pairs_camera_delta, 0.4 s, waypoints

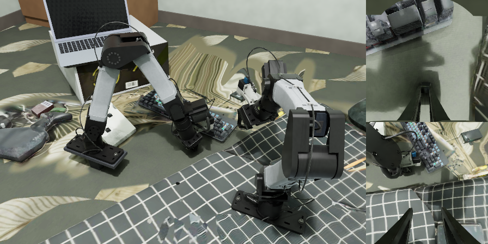R 204 0 989, -24 36 90, 89 -28 35, 55. L 39 96 1177, 27 62 74, 58 51 -64, 16. Camera 822, 0 -78 -62

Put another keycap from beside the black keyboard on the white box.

R: rotation rx=+0.1 ry=-0.4 rz=+0.0 grip=+1 | L: position x=-46 y=-56 z=-38 rotation rx=-0.6 ry=+0.4 rz=+0.2 grip=-15
